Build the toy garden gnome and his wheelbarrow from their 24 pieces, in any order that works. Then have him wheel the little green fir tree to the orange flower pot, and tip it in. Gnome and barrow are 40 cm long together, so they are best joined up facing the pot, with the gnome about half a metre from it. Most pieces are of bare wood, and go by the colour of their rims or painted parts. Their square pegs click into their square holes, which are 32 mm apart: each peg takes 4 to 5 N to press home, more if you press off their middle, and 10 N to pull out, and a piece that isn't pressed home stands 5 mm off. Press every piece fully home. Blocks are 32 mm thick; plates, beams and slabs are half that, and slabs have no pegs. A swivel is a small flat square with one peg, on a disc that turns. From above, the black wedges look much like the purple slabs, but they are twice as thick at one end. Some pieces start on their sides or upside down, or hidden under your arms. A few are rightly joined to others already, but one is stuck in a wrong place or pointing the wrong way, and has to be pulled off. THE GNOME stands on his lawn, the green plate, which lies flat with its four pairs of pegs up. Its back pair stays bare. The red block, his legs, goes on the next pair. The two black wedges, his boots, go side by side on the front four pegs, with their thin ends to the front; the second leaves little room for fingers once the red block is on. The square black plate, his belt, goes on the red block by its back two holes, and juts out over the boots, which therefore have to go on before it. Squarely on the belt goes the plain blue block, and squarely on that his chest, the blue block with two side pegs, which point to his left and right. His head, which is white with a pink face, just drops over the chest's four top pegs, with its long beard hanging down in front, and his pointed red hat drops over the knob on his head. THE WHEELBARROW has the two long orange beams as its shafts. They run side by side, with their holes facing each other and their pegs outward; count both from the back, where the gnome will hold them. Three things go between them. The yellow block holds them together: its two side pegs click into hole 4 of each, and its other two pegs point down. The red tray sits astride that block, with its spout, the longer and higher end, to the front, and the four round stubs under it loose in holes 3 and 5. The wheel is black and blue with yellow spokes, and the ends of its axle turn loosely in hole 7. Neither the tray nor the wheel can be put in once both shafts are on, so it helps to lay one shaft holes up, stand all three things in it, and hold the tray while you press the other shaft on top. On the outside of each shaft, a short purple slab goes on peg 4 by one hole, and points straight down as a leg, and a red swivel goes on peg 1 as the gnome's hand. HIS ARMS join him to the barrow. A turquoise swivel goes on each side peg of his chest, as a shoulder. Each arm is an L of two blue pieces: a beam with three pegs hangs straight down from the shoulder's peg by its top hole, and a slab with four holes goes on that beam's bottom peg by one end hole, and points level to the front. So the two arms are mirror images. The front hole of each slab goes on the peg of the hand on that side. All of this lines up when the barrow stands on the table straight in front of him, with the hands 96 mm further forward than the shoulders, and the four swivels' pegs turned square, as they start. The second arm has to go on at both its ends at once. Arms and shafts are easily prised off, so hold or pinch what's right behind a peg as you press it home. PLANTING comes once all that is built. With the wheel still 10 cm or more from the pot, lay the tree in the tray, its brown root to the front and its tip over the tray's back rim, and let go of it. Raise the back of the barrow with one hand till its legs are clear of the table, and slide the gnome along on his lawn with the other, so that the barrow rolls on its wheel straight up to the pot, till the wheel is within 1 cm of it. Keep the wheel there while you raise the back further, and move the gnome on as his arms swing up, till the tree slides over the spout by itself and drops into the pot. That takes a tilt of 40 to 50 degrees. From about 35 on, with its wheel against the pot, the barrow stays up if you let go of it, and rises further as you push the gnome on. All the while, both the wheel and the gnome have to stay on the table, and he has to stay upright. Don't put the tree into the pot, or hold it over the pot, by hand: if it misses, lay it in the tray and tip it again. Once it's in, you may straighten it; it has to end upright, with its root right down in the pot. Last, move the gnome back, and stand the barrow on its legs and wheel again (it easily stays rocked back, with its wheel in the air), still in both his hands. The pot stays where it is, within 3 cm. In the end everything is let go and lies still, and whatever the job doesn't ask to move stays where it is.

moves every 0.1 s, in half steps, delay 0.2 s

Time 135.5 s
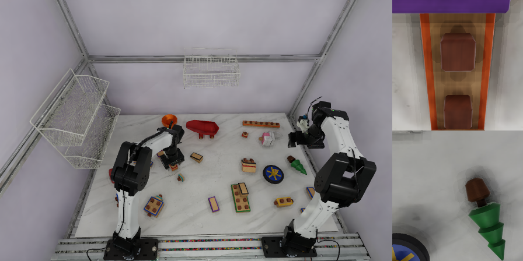C549 R625679382503598522600498493089 L479715375501600501588498548055

R461480608534506512500 L502442502
R462480610534506512500 L502420504
R462480610534504512500 L502406504
R462484614536504510500 L500422498
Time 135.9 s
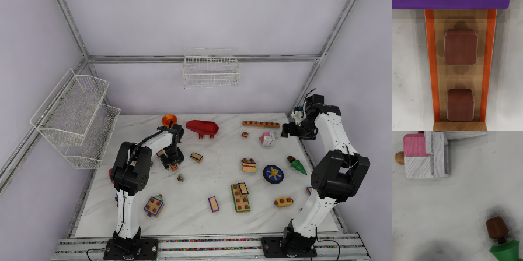C549 R619675394500594534600503492089 L479713375501600500588499548055

R464488615536504510500 L499442494
R466490615535502508500 L499462490
R471498619535502504500 L499470496
R473506620536502501500 L502470500
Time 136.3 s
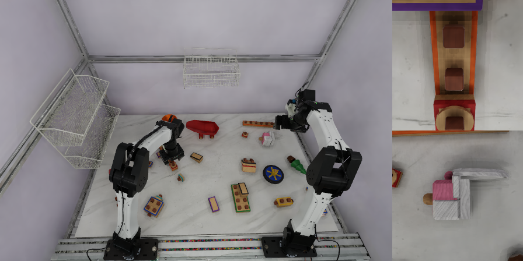C549 R613674407497589545599507492089 L479706375501600500588499548055

R477510618536502499500 L502470502
R487522617535504493500 L502470504
R497528615535506489500 L502472504
R502530613535506487500 L502470504
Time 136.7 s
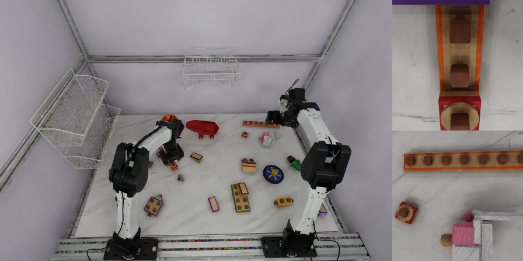C549 R607678420496584554599509494089 L478706375500600499588500548055

R507542602531506488500 L502470504
R510550593530506486500 L502470504
R511552583529506488500 L502470504
R510540565523506491500 L502472504
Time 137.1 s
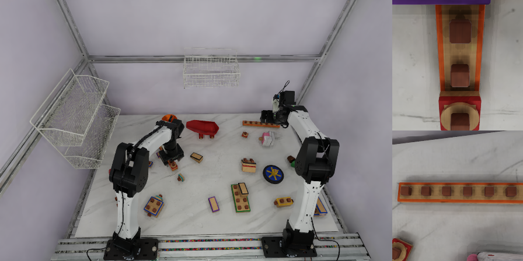C549 R606685432500579561600505494089 L478706375500600499588500548055

R509540553519504491500 L502470504
R508536547515504494500 L502472504
R507538541513504494500 L503474506
R505540538512502496500 L503476506
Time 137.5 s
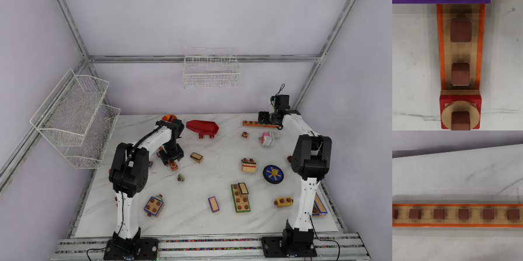C549 R607692438504575566600501492089 L478706375500600499588500548055

R504536534512502496500 L503476506
R504528532512502496500 L503476506
R504528528510502497500 L503476506
R503530526510502497500 L502478504
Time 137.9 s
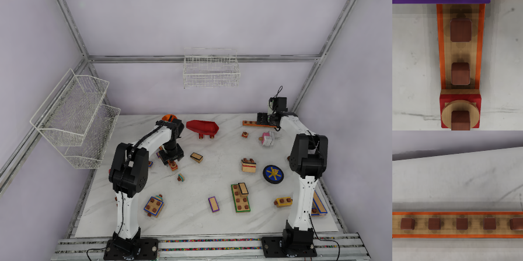C549 R607696441506573568600500492089 L478705375500600499588500548055

R503532526508500497500 L502486502
R503530526508500497500 L502496500
R503526522508500497500
R503518522510500497500
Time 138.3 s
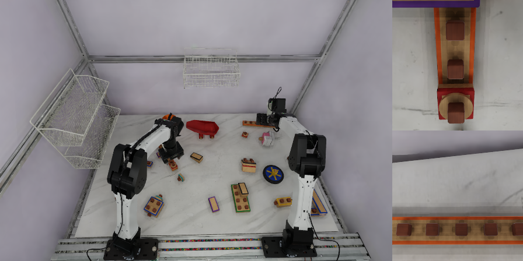C549 R607699442506573568600500491089 L479702375501600502588498548055

R503510522510500497500
R503510520510500497500
R502512518508500497500
R502512518508500497500
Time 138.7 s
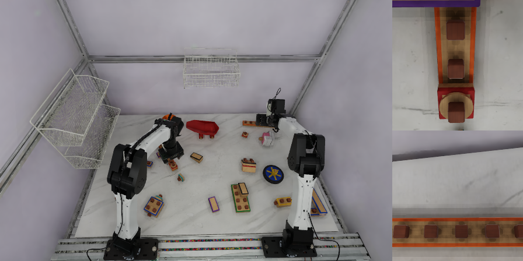C549 R607700443506573568600500491089 L479702375501600502588498548055

R502514516508500497500
R502514516508500497500
R502512516508500497500
R502514516506500497500
R502514516506500497500
R502514516506500497500
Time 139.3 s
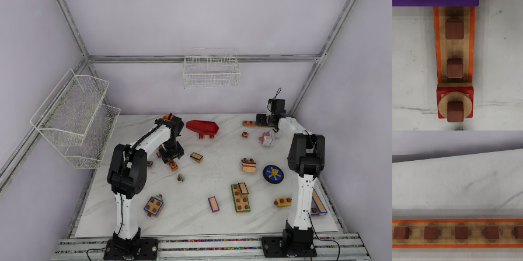C549 R607700443506572569600499491089 L479702375502600502588498548055

R502514516506500497500
R502514516506500497500
R502510514506500497500
R502504512506500499500
R501496508
R501494506
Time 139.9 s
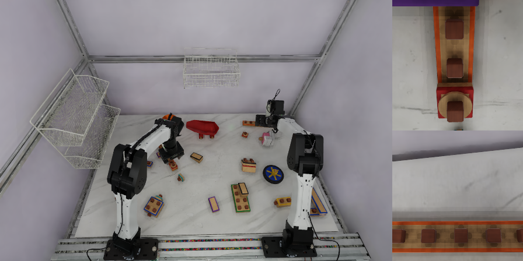C549 R607702444507572569600499491089 L479702375502600502588498548055

R501498504
hold
hold
R502518512
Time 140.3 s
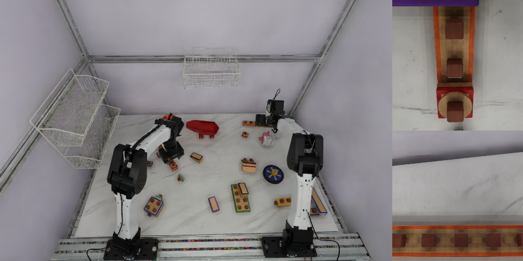C549 R607702445507571570600499491089 L479702375502600502588498548055

R501534522
R501540526
R502532528
R502512528
R502494530510500499500
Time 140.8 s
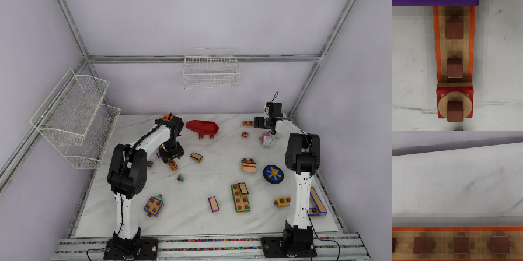C549 R608709446507573568600499491089 L479702375502600502588498548055

R502490528510500499500
R501490522508500499500
R501494520
R500496518
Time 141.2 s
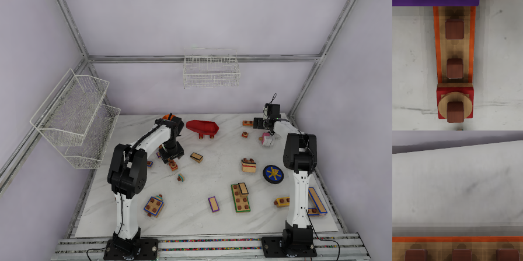C549 R608713449507572569600499491089 L479702375501600502588498548055

R501498520
R503500520
R502500516
R501500510
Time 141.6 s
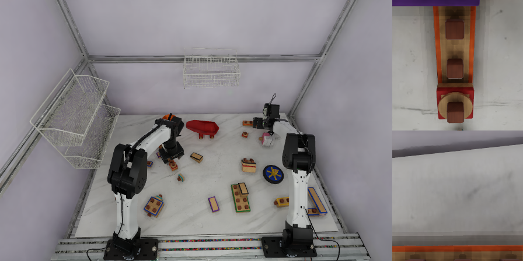C549 R608713451507571570600499491089 L479702375501600502588498548055

R501500506
R501500506
R501500506
R501500506
R501500504
R501500504
hold
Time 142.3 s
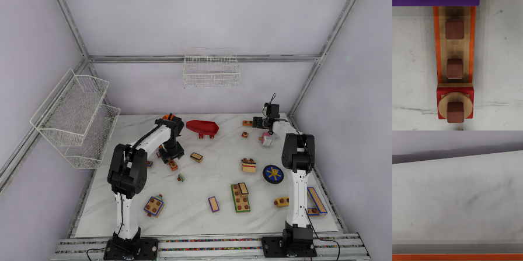C549 R608713452507570571600499491089 L479702375501600502588498548055

hold
R500500502500500500460
R500500502500500500460
R500502502500500500460
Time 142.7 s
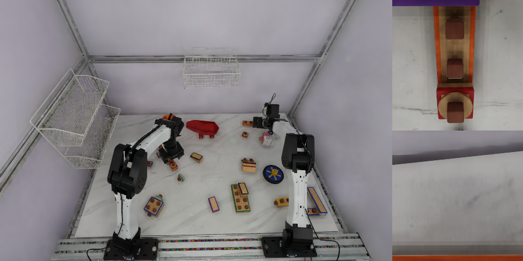C549 R608713452507570571600499491083 L479702375501600502588498548055

R502502500500500500460
R502502500500500500460
hold
hold
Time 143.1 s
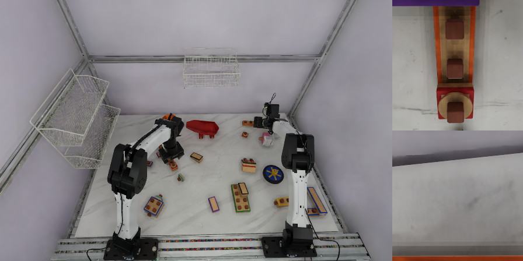C549 R608713452507570571600499491077 L479702375501600502588498548055

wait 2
R500486500
R500472500
R498428498
R498384496
R488348483502506500490
R480324468502510502490
R480350468502510502490
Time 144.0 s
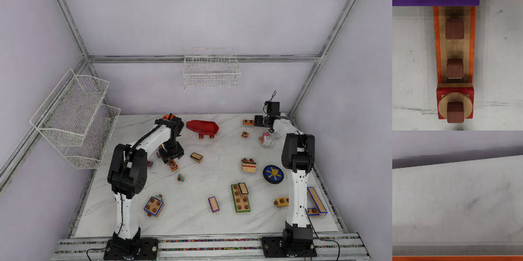C549 R608710452507572569600499491077 L479702375501600502588498548055

R472346451504516503490
R469356429502522504490
R468382407499526504490
R469402399501528504490
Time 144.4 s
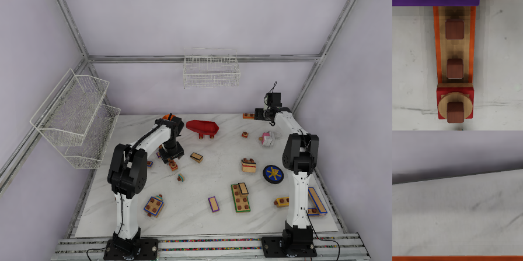C549 R603692447511573568599498487077 L479702375501600502588498548055

R475424402501530504490
R486450403502530504490
R492464404504530503490
R493470402506530501490
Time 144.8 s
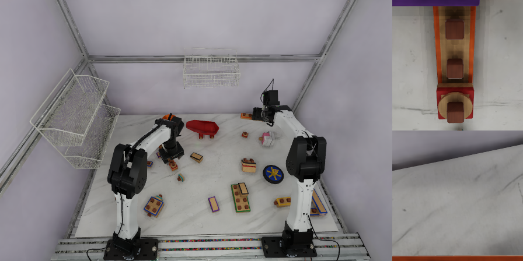C549 R597684435516575565598497479077 L479702375501600502588498548055

R497472414512530502490
R498474424518528502490
R501482427520528501490
R506494435520526501490
